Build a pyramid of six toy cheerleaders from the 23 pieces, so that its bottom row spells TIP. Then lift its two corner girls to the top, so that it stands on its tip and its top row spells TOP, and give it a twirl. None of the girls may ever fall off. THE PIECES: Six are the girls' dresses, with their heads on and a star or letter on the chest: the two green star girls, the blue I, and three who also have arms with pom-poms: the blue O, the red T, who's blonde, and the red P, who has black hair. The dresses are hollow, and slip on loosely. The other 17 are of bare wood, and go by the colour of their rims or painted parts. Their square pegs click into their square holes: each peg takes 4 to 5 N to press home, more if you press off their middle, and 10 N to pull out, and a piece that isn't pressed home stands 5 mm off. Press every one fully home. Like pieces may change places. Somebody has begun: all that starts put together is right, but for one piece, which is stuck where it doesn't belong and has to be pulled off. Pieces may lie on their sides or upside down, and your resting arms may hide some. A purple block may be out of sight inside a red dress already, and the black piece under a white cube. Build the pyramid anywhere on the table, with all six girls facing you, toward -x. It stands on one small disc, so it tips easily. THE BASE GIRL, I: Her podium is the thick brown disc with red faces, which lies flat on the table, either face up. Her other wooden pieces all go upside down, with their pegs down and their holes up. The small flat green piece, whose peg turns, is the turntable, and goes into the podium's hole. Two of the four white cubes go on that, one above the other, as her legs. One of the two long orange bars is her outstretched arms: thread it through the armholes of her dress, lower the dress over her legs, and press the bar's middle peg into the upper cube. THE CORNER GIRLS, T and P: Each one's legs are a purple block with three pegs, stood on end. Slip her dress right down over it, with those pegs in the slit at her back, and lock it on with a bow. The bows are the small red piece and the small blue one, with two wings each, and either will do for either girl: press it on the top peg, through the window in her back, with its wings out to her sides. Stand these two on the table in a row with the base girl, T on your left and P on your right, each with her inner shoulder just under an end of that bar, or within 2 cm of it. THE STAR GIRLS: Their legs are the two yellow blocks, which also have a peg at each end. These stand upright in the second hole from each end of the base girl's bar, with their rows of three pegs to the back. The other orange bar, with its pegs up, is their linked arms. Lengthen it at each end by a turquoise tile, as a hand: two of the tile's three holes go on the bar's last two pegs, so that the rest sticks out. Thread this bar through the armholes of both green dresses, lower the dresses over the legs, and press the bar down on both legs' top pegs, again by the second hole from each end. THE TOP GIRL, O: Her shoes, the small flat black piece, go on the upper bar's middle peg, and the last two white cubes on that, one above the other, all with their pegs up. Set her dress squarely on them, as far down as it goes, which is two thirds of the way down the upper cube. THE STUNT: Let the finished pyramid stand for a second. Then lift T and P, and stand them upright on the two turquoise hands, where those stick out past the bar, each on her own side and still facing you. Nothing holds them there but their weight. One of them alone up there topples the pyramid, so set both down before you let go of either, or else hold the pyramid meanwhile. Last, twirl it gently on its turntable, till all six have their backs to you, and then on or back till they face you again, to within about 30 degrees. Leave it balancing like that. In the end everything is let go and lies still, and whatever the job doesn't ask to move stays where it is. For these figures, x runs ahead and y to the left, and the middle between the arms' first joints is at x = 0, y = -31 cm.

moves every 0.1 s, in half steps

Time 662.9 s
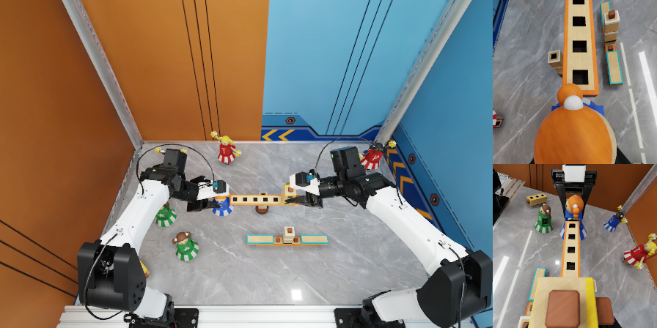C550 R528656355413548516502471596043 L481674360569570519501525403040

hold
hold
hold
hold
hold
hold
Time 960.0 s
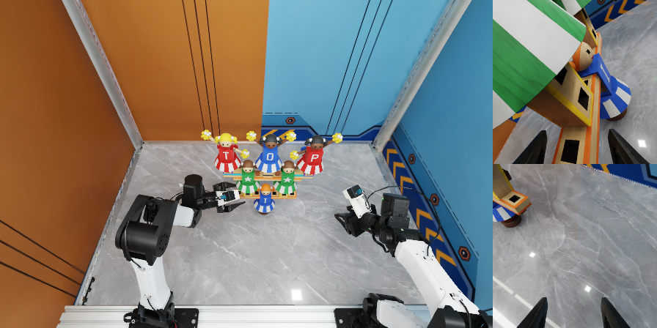C550 R581688359462564567587499550054 L500693380591521535519553417060

hold
L499502502500498500492
L498502503500496500492
L499502502499492502495
L499500502501492503500
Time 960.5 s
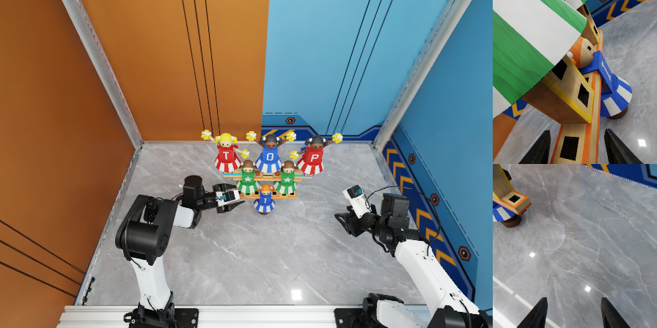C550 R581688359462564567587499550054 L499694381590521537521552417053

L497498501500490504500
L498492499501488503500
L498488496502486504500
L497482493502484504500
L497478493502482504500
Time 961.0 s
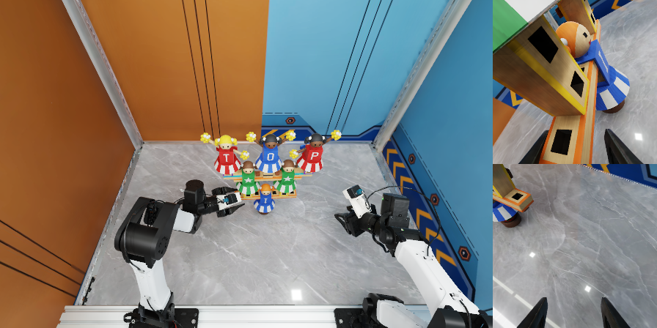C550 R581688359462564567587499550054 L499697379587526543526551418053

L498476496502480504500
L498476496502478504500
L496476495502476504500
L495476492502474504500
L495476492502474504500
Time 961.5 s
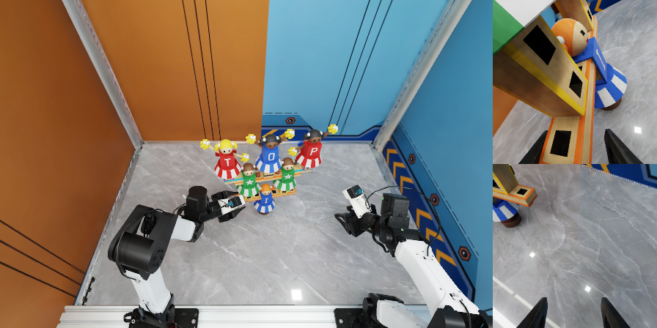C550 R581688359462564567587499550054 L499697376579530553534550420053

L496476495502472504500
L496476495502470504500
L494478494501468503500
L493480493501466503500
L493482493502466501500
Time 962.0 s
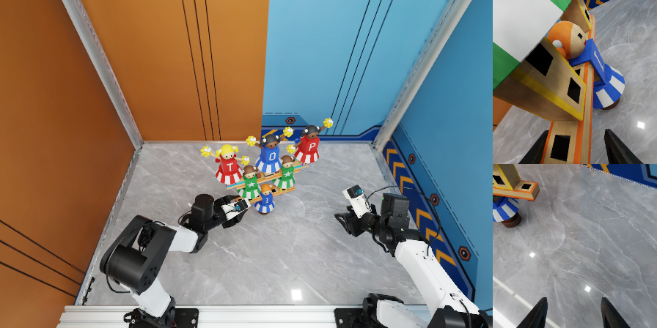C550 R581688359462564567587499550054 L500696373569534564544550426053

L493482493502464501500
L494482491500464500500
L494480491501464498500
L494480491501462498500
L494480491504462498500
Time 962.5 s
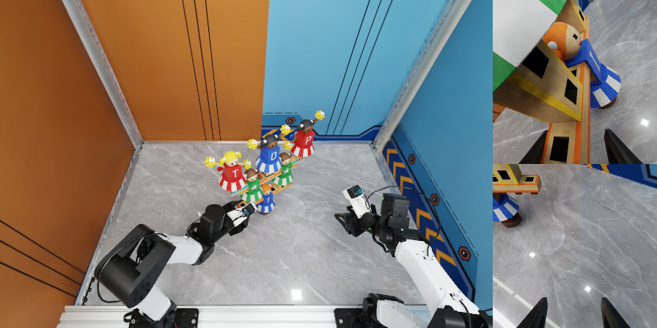C550 R581688359462564567587499550054 L502696369557536574555550434053

L495480492504462498500
L495480492504462498500
L495478492505462496500
L497478493506460494500
L498476496508462495500
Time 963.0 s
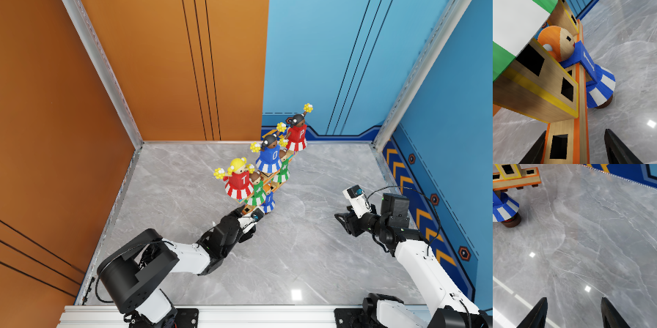C550 R581688359462564567587499550054 L504697365544535583565551444053

L498478499508462495500
L502480501508462495500
L505480503508462495500
L510478504509464494500
L511478502509466494500
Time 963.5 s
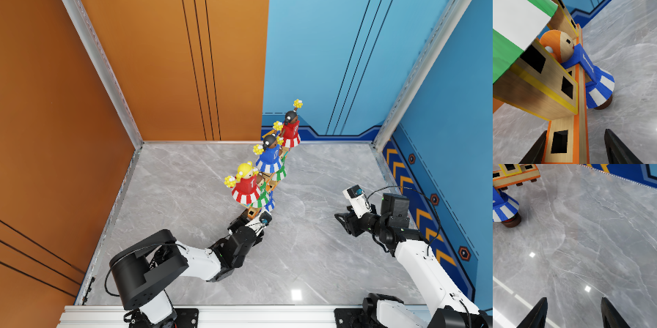C550 R581688359462564567587499550054 L507696362528532591574552459053

L510480504510468495500
L508480503509468496500
L510482504509470496500
L511482502509470496500
L511482502511472498500
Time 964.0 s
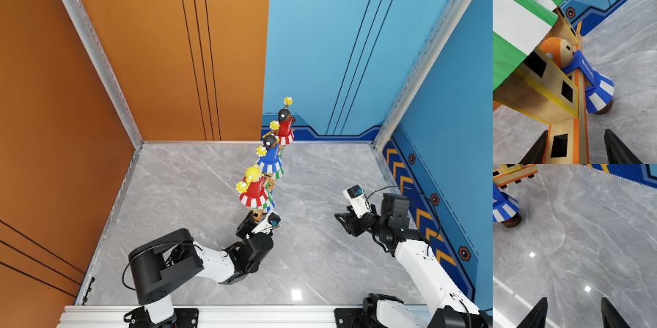C550 R581688359462564567587499550054 L511695361516528595580553471053

L511484502510474499500
L511484502510476499500
L510484504508476498500
L508484503508478498500
L508484503508480498500
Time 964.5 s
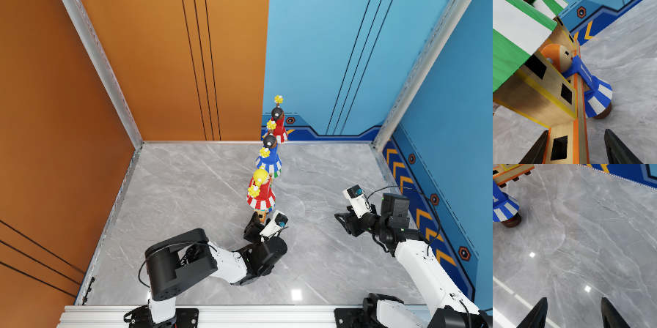C550 R581688359462564567587499550054 L514695360504523597583553484053

L508486503507482500500
L508488503507484500500
L508488503506488502500
L508488503506490502500
L508488503504492500500
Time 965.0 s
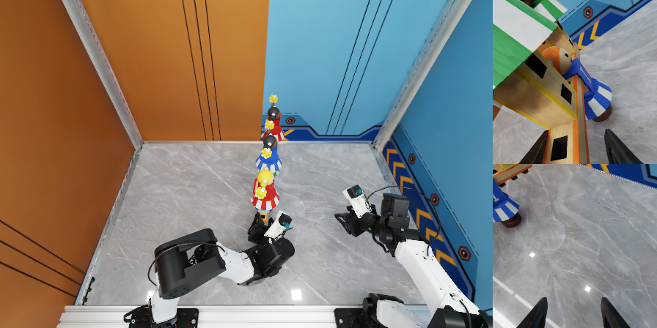C550 R581688359462564567587499550054 L516695360499520598584554490053

L508488503504494500500
L506488502
L505488503
L505486503
L505486503
L505486503
L505486503
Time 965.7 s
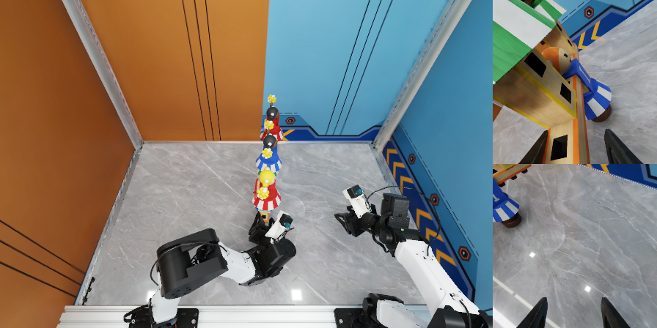C550 R581688359462564567587499550054 L517695360498519598584554491053

L505486503
L503488502
L501490503
L499492502
L499496502
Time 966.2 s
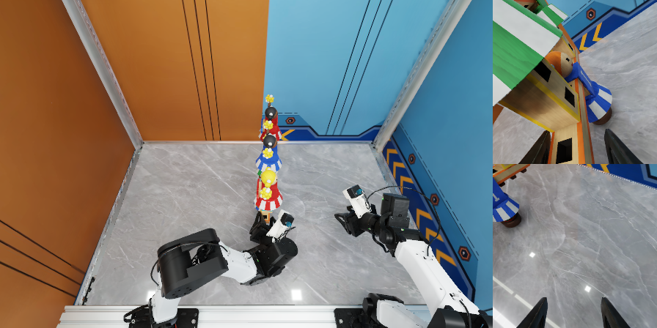C550 R581688359462564567587499550054 L517694360497519598584554493053

L499496502
L499496502
hold
hold
hold
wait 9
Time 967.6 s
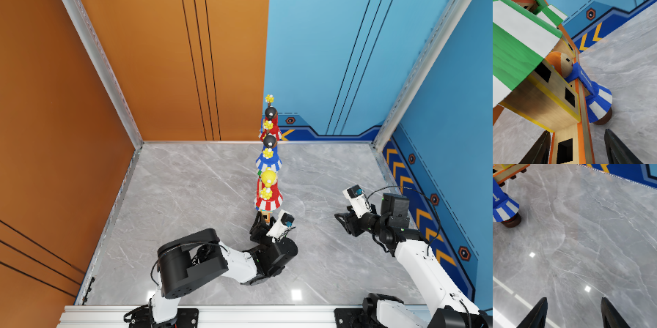C550 R581688359462564567587499550054 L517694360497518598584554493053

R500500500500500500507 L501498498498500499511
R500500500500500500507 L501498498498500499511
L503498499498502499507
L503498499
L497498493497506498500
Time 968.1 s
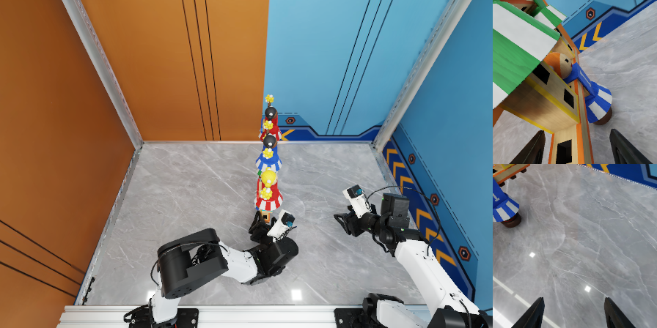C550 R581688359462564567587499550060 L517693360497519598583555492063

L490498489497510498500
L482500479496510500500
L477504469496508500500
R501510491494502501500 L484506461496504500500
R501520484488502500500 L486508455
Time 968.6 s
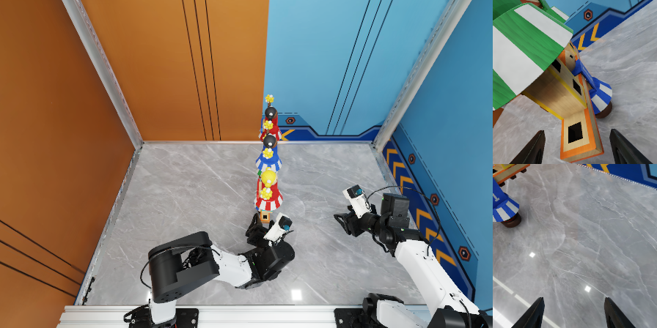C550 R581688359462564567587499550060 L515692357500520598583555489063

R503528454482504498500 L484512459
R504532427477506495500 L478514464
R506538404475510491500 L477514469
R509548411474510493500 L477512476
R517564406469516490500 L476510475496496502500
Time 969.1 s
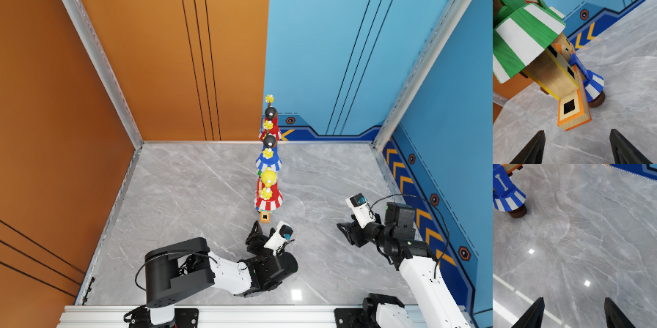C550 R581687349466567566588498547060 L516693350501521598583555488063

R525568405468524487500 L472510473
R531568396470530483500 L473510468496498502500
R520556420480540480500 L450514463492500505500
R506554447485544476500 L424518459488500507500
R490550482490544475500 L403520459485498509500
